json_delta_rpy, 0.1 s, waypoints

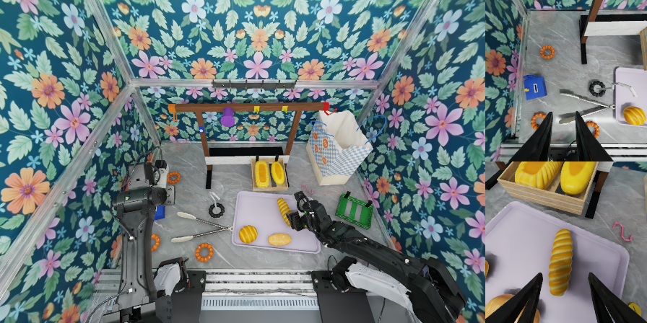R 246 -163 85, 66 27 -70, 38 -93 -1, 68. L 239 339 257, 56 0 -83, 0 -100 0, 31. Camera -127 72 901, 63 -1 -78, 0 -100 1

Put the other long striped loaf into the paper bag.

{"right": {"position": {"x": -2.8, "y": 1.2, "z": -8.0}, "rotation": {"roll": -0.5, "pitch": 0.0, "yaw": -1.1}, "grip": 0.72}, "left": {"position": {"x": -0.5, "y": -0.1, "z": -0.3}, "rotation": {"roll": 0.1, "pitch": -0.5, "yaw": 0.4}, "grip": 0.33}}
